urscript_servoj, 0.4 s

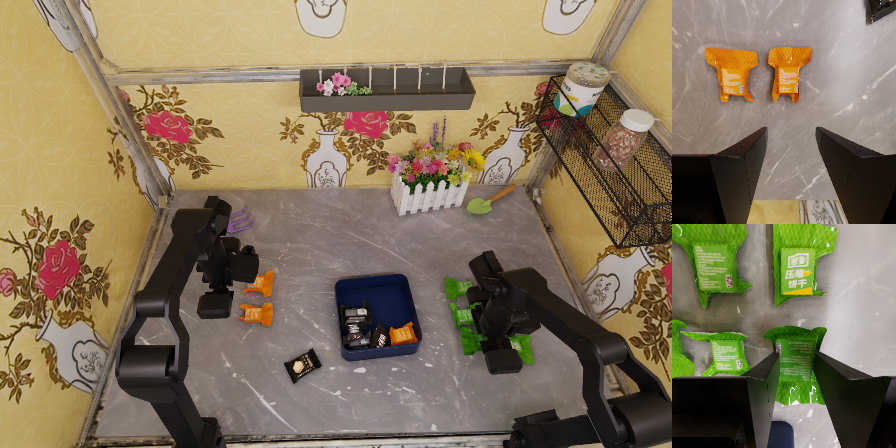R joints 10 83 50 -58 3 99, 223 -275 54, 0 -6 -100, -100 -2 0, 28. L joints -2 102 87 -75 0 88, 324 295 125, 0 0 -100, -100 0 0, 44. Camera -116 53 898, 63 -1 -78, -3 -100 -1
servoj([0.1710, 1.4475, 0.8806, -1.0124, 0.0586, 1.7225]) # right
rq_move(171) # right
servoj([-0.0358, 1.7769, 1.5147, -1.3134, -0.0034, 1.5311]) # left
rq_move(124) # left

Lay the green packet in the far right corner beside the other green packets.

servoj([0.1614, 1.5142, 0.7859, -0.8647, 0.0575, 1.7216]) # right
rq_move(172) # right
rq_move(125) # left
